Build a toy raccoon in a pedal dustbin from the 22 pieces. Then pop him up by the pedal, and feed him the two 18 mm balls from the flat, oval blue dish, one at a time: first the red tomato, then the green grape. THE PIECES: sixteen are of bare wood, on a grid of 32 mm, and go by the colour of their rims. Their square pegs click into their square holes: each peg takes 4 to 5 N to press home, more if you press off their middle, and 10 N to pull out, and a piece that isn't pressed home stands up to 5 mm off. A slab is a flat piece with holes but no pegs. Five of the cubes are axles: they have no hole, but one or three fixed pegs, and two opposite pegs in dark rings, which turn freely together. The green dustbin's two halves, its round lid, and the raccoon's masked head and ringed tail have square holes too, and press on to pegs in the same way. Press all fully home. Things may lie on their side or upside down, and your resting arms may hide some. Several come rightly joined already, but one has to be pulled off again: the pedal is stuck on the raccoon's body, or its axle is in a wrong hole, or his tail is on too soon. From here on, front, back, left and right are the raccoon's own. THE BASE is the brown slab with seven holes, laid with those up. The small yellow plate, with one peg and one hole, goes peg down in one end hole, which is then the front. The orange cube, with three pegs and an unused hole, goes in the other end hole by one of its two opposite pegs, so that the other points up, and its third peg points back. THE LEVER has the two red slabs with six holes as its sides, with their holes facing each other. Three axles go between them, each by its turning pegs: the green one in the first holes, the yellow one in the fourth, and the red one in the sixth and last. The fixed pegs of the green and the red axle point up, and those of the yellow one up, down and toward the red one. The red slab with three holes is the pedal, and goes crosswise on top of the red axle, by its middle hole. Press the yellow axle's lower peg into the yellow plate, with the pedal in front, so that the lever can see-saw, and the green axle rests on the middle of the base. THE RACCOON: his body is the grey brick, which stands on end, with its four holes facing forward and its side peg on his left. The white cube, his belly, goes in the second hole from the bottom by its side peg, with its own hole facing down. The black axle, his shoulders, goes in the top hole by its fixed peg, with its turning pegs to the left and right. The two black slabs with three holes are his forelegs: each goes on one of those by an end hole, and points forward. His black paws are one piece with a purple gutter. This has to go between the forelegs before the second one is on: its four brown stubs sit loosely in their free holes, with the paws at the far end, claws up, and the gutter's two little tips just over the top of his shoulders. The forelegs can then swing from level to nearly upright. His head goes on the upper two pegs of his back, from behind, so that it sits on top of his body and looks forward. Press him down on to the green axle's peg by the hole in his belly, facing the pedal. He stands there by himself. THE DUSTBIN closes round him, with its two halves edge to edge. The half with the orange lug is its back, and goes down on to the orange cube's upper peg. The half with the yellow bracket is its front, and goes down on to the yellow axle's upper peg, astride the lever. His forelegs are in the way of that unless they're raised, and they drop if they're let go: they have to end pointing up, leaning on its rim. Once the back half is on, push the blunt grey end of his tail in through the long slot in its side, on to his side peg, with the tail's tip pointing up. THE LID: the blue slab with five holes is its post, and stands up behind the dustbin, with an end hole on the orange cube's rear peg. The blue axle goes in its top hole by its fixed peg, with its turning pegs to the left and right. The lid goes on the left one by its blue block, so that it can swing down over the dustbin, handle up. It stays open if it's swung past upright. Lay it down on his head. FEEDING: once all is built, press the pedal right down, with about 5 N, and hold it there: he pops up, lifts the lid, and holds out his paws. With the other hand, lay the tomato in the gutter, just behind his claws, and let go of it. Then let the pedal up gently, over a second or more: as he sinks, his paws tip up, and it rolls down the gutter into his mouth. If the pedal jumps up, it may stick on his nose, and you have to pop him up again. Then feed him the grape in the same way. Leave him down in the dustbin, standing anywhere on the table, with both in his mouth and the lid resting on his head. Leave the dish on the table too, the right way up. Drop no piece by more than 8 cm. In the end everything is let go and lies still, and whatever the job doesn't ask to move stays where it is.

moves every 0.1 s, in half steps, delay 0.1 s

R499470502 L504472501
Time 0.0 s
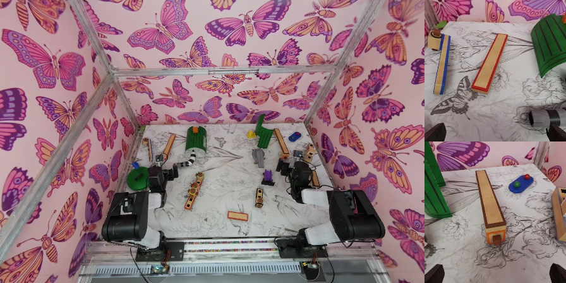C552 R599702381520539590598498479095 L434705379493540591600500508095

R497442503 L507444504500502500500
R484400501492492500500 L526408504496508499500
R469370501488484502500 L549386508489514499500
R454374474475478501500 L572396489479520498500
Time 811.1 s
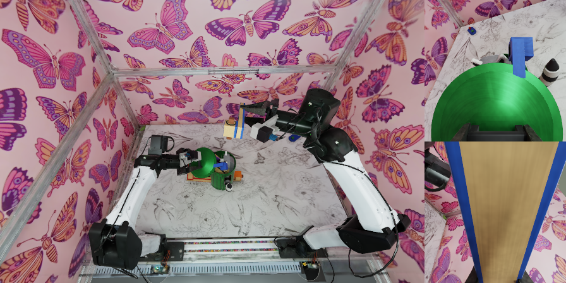C552 R517591353407503536508405529031 L485662355585546526510534406047

R524598545519490452490 L541448504512522486490
R515592535507490462490 L532454501511518488490
R507602531487494471490 L523458499509514489490
R504606526470498478490 L518460497509512489490
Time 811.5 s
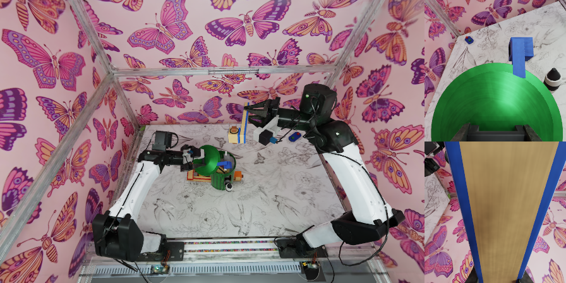C552 R523599360409516537488402512031 L490660357588543520504536407047

R506604527463502482490 L517464495507510489490
R507620531449506484490 L517464495507510489490
R504632534440510487490 L517464495507510489490
R502614527447508489490 L517464495508510491490
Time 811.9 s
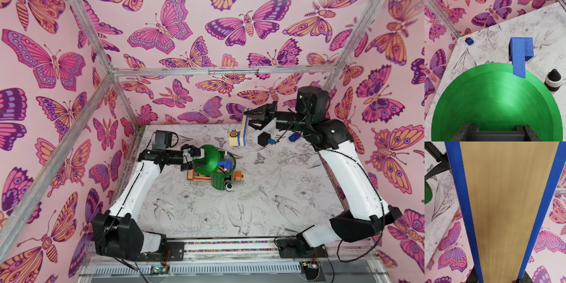C552 R524608363411525537482404521031 L490659357588543520504536407047

R503614524443512492490 L517464495508510491490
R507614523441516493490 L517466495507510489490
R511626522433520493490 L517464495507510489490
R515630521431522492490 L517464495508510491490
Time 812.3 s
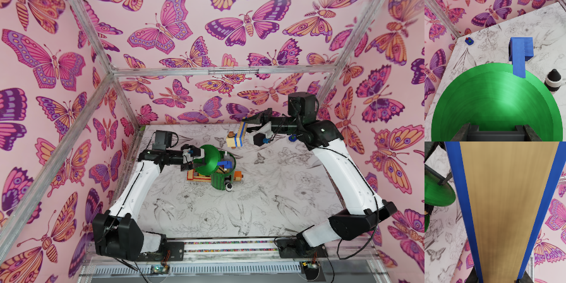C552 R525620366413535536481410540031 L490659357588543520504536407047

R515630516429524492490 L517464495508510491490
R517632514429526492490 L517464495508510491490
R517628507431526492490 L517464495507510489490
R518622505435524493490 L517464495507510489490
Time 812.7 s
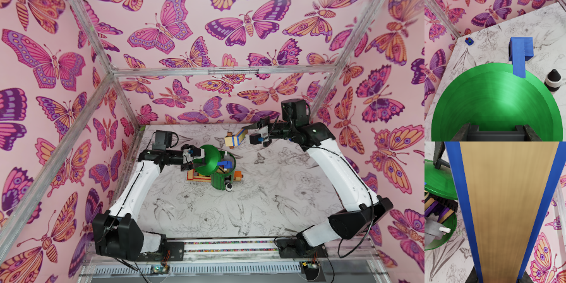C552 R527633369418545535484423562031 L490659357588543520503536407047

R519614500439524493490 L513470496508508491490
R518606497444522494490 L512474498506508492490
R513588496452516494490 L510476499506508494490
R510576493456514494490 L510476499506506494490
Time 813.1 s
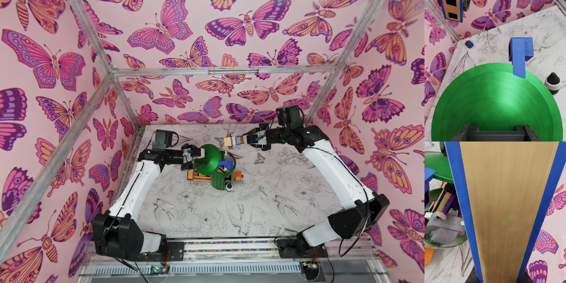C552 R529644369422553533490437577031 L491658356589541519503537407047

R510572493461512495490 L510478499506506494490
R512574490461512495490 L510478497505506494490
R512574490463512495490 L510478497505506494490
R512568490465510494490 L510478497505506494490
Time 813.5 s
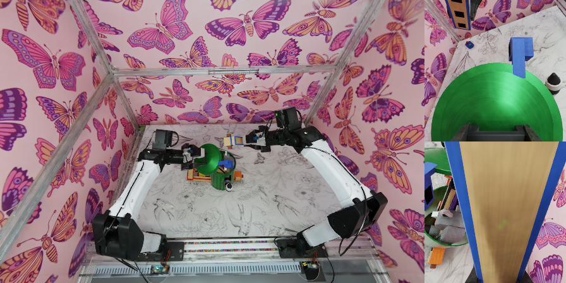C552 R530647369424556532493443582031 L491658356589541519502537407047

R509564489465510496490 L510478497505506494490
R509560489469508495490 L510478497505506494490
R509564489469508495490 L510478497505506494490
R509562489469508495490 L510482497505506494490
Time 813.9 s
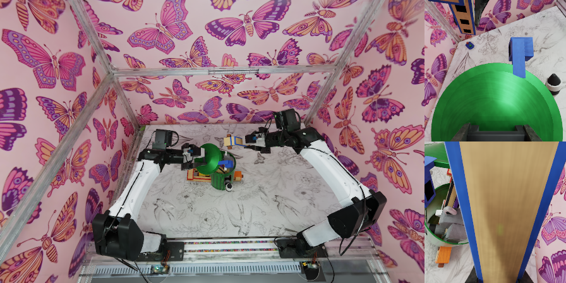C552 R531651369425558532496449586031 L491657356589541519502538408047

R509558489469506495490 L506490498503504495490
R507552489474504496490 L504498499
R507550489474504496490
R505548488476504497490
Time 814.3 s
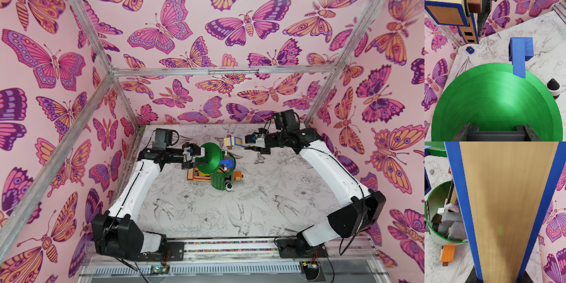C552 R531652369426560531497451587031 L492655356590539518501539408047

R505546488476502497490
R505546488478502496490
R505544490478502496490
R505544490478502496490
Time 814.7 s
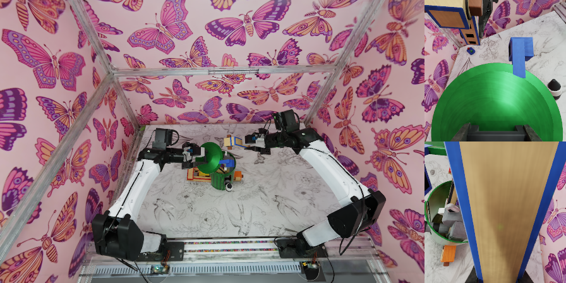C552 R531653369426560531498452588031 L492655356591538518501540408047

R505544490478502496490
R505544488478502496490 L500504500
R505544488478502496490 L499504498
R503540491480502498490 L499504498
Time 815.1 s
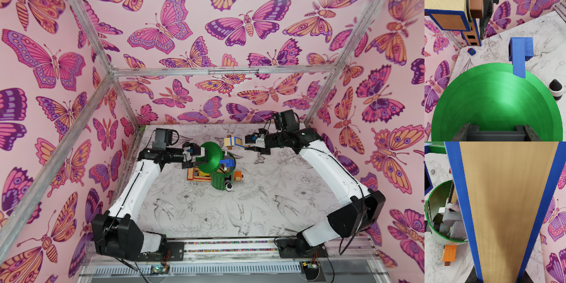C552 R531653369426561530498453588031 L492654356591538518501541409047

R503536491482502497490 L499504498
R503532491482502497490 L500504500
R503532491485500498490
R503532491485500498490
R501530491485500498490
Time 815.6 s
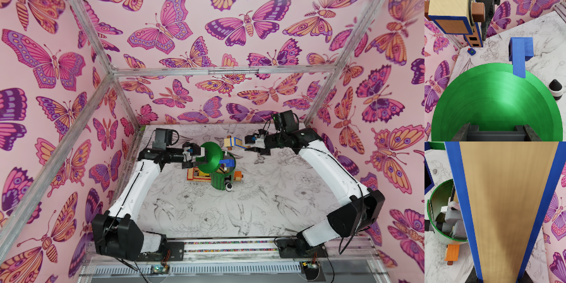C552 R532654369427561530498455589031 L492654356591538518501541409047

R501528491485500498490
R501528491485500498490
R501528491485500498490
R501528491485500498490
R501526491485500498490
R500524492487500500490
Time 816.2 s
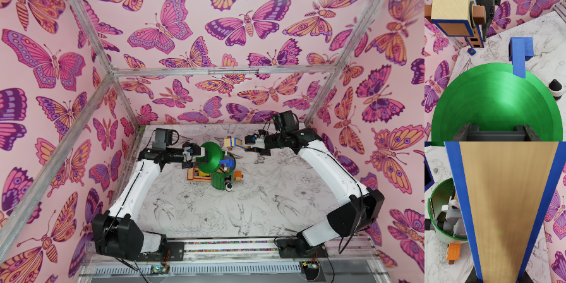C552 R532656369427562529498456590031 L492655356591538518501540409047

R500516492492500500490
R500510492494500500490
R498506492
R498504494
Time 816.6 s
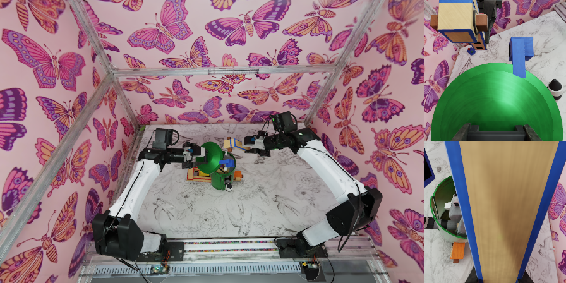C552 R532658369428564527498459591031 L492655356591538518501540408047

R498504494
R498504494
R498504494
R498504494
R498502494
R498502494
R499502496
R497500497
R497500497
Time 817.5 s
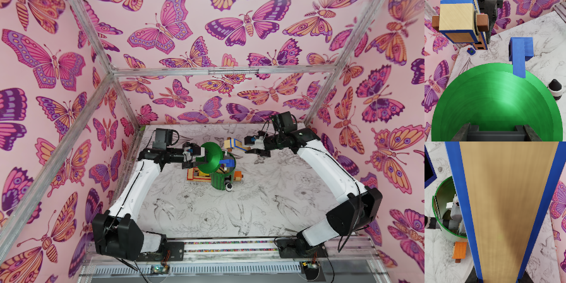C552 R532658368428564526498460592031 L492655356591538518501540408047

L498490499
L495478497
L494466495499502498490
L497454497503502495490
L496448495506504494490
L498450492505504494490
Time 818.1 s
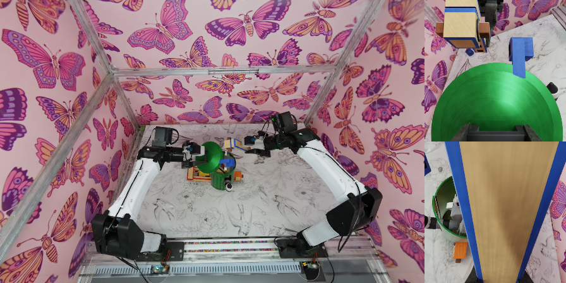C552 R532658368428564526498461592031 L492652355591538516501538407047

L496456501505502496490
L497464509506502498490
L495474516
L494480514
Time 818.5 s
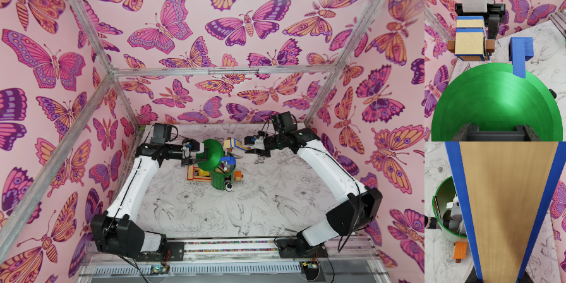C552 R532658368428564526498461592031 L492648356592537515500538407047

L493480512506502500490
L491476513506502500490
L493476512508502500490
L492480509508500498490
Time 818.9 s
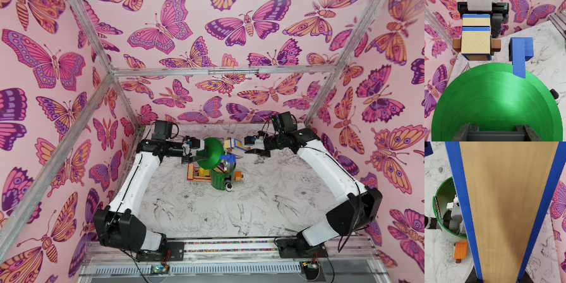C552 R532658368428564526498461592031 L493647357592537514499536407047

L492484502508500498490
L492484502508500498490
L492484502508500500490
L492484502508500500490
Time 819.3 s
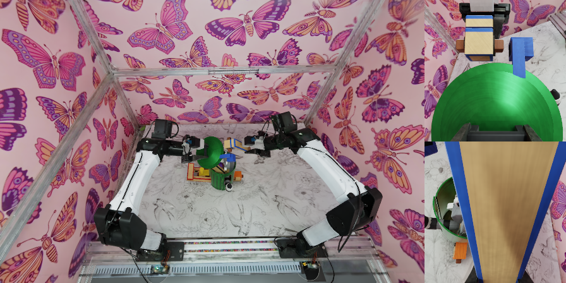C552 R532658368428564526498461592031 L493647358592537513499536407047

L492484502508500500490
L493484504508500500490
L493484504508500498490
L493482504508500498490
L493484504508500498490
L493484504508500500490
L493484504508500500490
L493484504508500500490
L494484506508500500490
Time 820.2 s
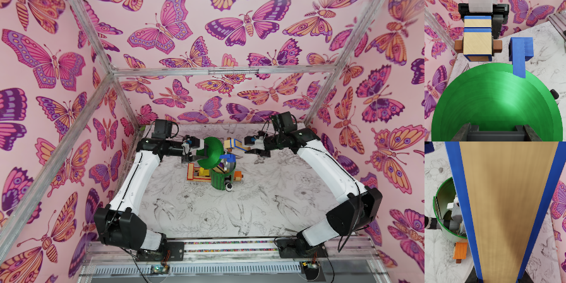C552 R532658368428564526498461592031 L493647357592537513498536407047

L494484506508498500490
L494484506508498498490
L495488504506500498490
L495488504506500498490
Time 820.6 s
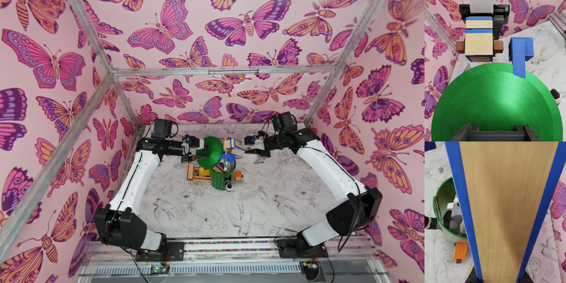C552 R532658368428564526498461592031 L492647358592537513498537407047

L495488504506500498490
L495488504506500498490
L495488504506500498490
L497488503506500500490
L497488503506500500490
L497488503506500500490
L497488503
L497488503
L497490503
L497496503
hold
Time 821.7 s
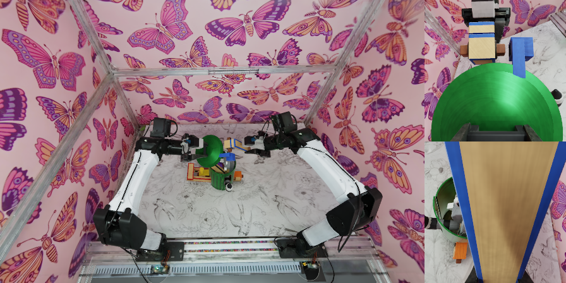C552 R532658368428564526498461592031 L492645358592536514498539408047

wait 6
L499500498
L499498498498500499490
hold
hold
L500498500
L501496502
L500494506
L500494506499498498490
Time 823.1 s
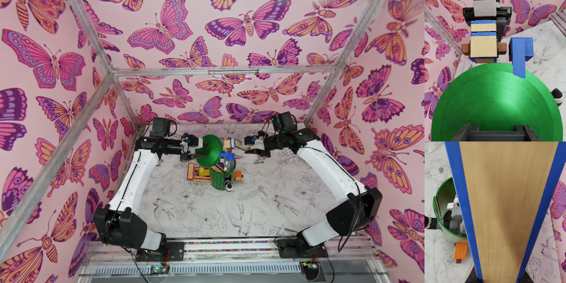C552 R532658368428564526498461592031 L492645359592536514499539408047

L500494506
L500496506499496498490
L500494508
L501492510501496496490
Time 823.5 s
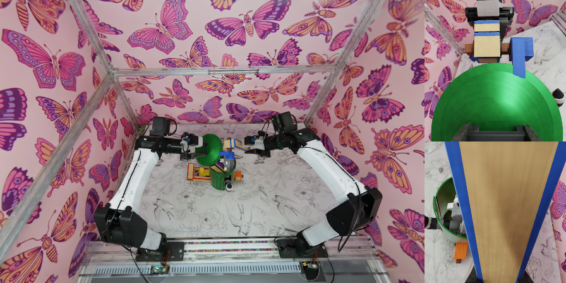C552 R532658368428564526498461592031 L491644359592536514499539408047

L500494508
L500494508
L500498506
L499498504
